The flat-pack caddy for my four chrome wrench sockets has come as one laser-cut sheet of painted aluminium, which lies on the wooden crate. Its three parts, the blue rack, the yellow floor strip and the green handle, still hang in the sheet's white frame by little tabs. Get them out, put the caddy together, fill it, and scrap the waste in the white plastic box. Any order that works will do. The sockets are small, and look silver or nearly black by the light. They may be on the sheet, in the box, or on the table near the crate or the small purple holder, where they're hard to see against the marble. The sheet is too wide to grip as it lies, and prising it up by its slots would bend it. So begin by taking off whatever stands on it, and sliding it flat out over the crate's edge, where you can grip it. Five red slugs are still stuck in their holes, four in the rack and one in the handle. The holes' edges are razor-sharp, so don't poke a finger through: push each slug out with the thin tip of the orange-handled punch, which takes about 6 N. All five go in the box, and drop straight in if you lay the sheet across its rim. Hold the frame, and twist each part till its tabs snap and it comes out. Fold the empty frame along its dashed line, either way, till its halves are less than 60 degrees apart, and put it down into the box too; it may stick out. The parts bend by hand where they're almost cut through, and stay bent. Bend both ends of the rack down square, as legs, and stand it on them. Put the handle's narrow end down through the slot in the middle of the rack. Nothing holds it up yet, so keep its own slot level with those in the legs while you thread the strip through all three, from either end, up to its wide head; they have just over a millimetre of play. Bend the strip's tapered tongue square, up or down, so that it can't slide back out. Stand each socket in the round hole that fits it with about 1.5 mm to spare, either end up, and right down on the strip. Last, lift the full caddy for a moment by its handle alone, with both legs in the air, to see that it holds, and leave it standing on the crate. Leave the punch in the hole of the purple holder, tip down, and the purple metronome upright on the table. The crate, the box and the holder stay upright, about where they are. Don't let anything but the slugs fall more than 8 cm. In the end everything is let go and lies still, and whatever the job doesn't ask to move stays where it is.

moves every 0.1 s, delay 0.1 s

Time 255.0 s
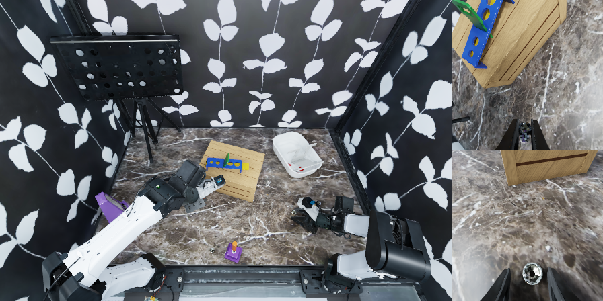C551 R572716337428554544554502584042 L479673337522584550541538417012

L466484527509469476500
L466484528510469476500
L465484528511469476500
L466484528511469477500
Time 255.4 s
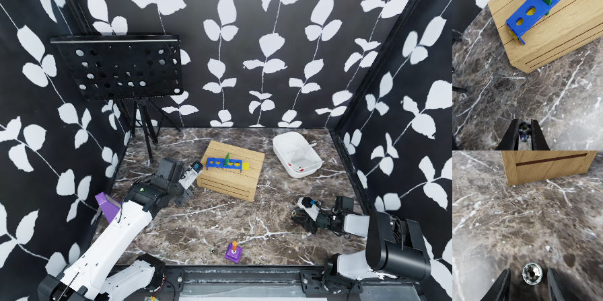C551 R572716337428554544554502584042 L466673344517579559573530439012

L465482529512469477500
L465481529512469478500
L464483529512468478500
L463484529512468479500
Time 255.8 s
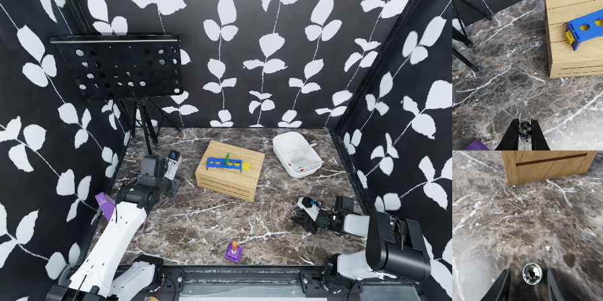C551 R572716337428554544554502584042 L453673351508574567594517469012

L476485522511478484500
L488485515510487490500
L499484509510495494500
L500485507509498496500
